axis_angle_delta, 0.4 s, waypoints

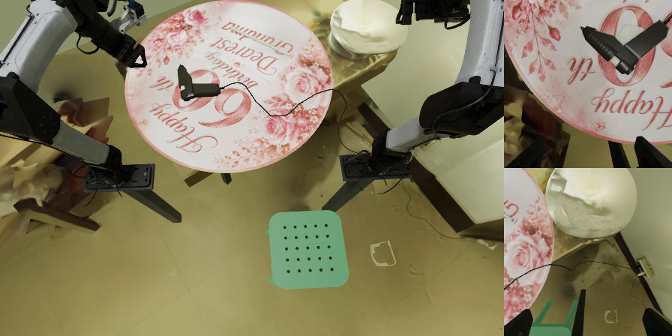R 272 -441 324, 47 1 -88, 1 -100 -1, 95. L 288 308 220, 25 -16 -95, -61 -79 -3, 80. Camera -304 -16 863, 35 0 -94, -4 -100 -2

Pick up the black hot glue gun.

left position: 1.4 -10.4 -7.8; rotation: 0.13 0.11 -0.99 30.9; gripper: 8.0
